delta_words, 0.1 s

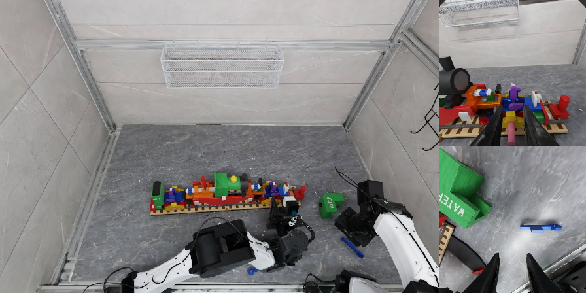R 415 800 305, 5 98 18, 62 11 -77, 39. L 208 779 406, -7 0 100, 100 7 7, 30. Camera 888, 1 77 64, 100 -1 0

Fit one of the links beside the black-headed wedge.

R right 20 down 3 near 12 tipaway 2 tipright 4 open 1 L right 0 open 1
